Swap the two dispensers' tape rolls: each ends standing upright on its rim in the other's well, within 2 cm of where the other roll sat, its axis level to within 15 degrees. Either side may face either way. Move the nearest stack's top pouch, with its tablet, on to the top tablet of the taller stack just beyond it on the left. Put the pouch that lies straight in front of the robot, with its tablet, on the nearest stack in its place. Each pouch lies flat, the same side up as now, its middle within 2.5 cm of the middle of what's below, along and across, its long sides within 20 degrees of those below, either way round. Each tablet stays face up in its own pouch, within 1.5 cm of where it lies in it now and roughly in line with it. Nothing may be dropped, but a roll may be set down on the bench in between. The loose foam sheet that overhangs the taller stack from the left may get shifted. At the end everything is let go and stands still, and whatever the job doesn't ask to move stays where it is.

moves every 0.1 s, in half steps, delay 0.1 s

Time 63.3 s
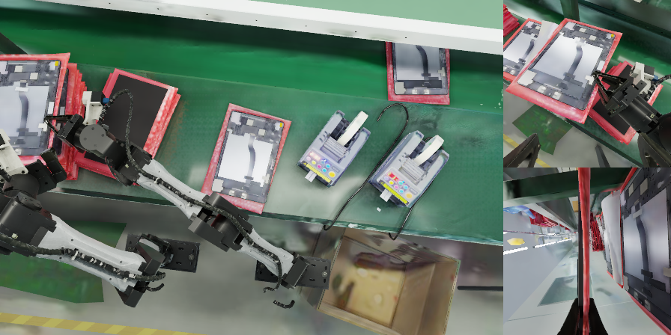C580 R379744322409509541502599484009 L389714294474571565593501537093

R498440502515500519493
R498440502513500519493
R498440502513500519493
R498440504513502519493
R498442502513502519493
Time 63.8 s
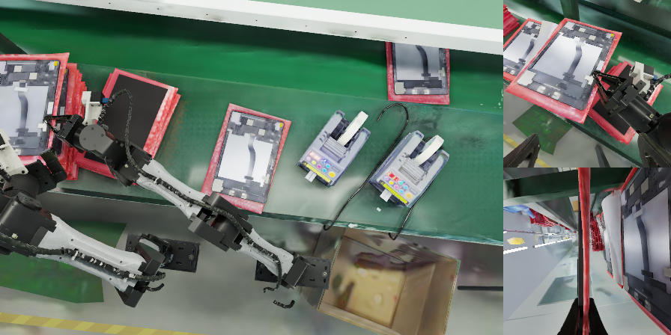C580 R378743322409509541502599484009 L389714294474571565593501537093

R500444502513502519493
R498446502513500517493
R498446502513500517493
R500446502513502517493
R500444502513502519493
R498446502513502519493
R498446502513500519493
R500446504513502519493
R500446502513502519493
R500446502513502519493
R500446502513500519493
R500446502513502517493
R500464506511500515493
R501482508511500511493
R501502510509500509493
R503522514506500506493
R505538518506500504493
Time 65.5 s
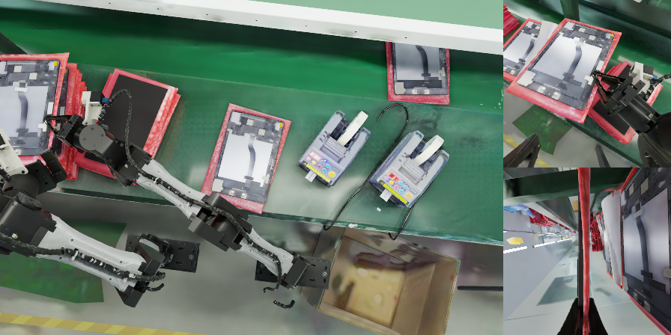C580 R378745322409509541503599484009 L389714294474571565593501537093

R503544518506498502493
R503542516506498504493
R505536520506498506493
R507528520509500509493
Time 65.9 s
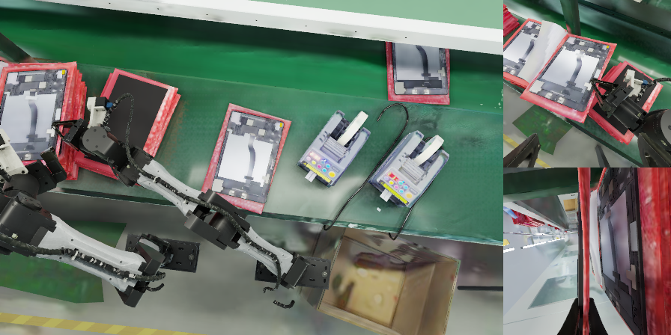C580 R378757321409517538510598481009 L389714294474571565593501537093

R505522520511500513493
R505526518511502513493
R503536516509502511493
R505530514507502510493
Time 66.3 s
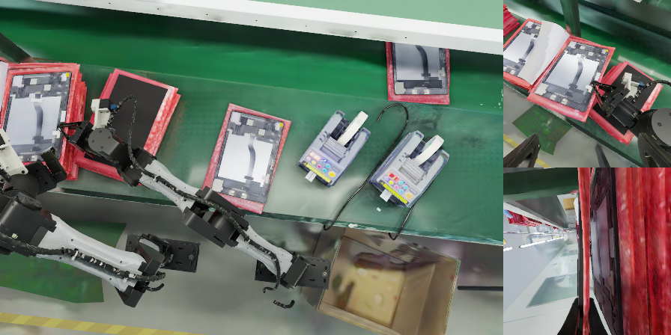C580 R378762322409515538509598483009 L389714294474571565593501537093

R499532514504502508493
R495536514502502506493
R495534514
R491534515
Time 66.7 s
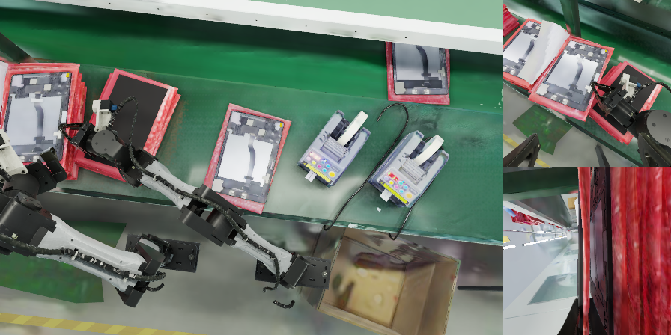C580 R377765323408511538506599486008 L389714294474571565593501537093

R487532515
R485532515
R491530515
R493530512
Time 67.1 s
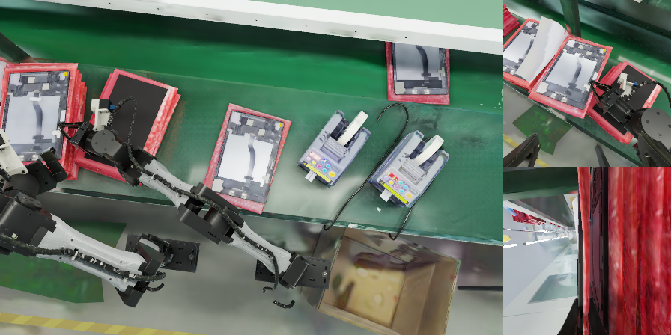C580 R376766324408510539505599487008 L389714294474571565593501537093

R491532511
R487536511
R487536509
R490534507494502498493
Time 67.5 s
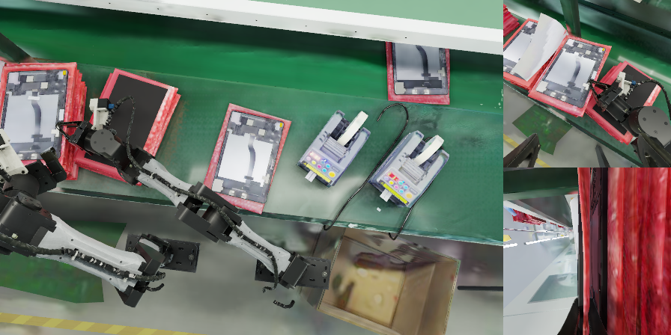C580 R375767325408509539505599488008 L389714294474571565593501537093

R494532504494502498493
R496532504494502498493
R496532504494502498493
R496532504494502498493
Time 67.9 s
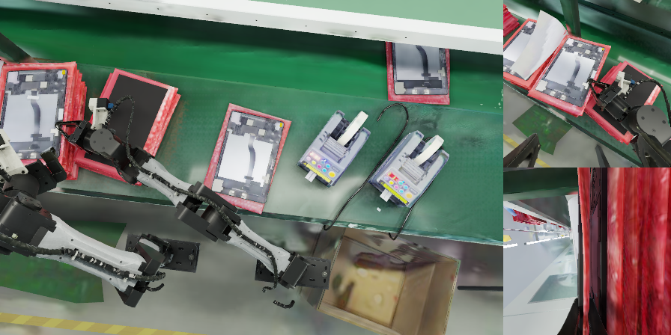C580 R374767325408509539504599488008 L389714294474571565593501537093

R496532502494502498493
R496532502494502498493
R496532502494502498493
R496532502494502498493
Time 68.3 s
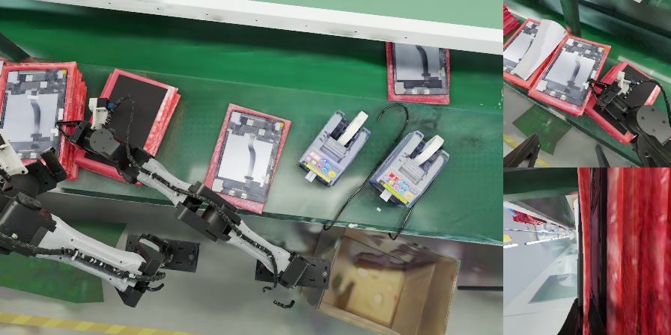C580 R374767325408508539504599488008 L389714294474571565593501537093

R496532502494502498493
R496530502494500498493
R498528502494500496493
R498526500496500494493
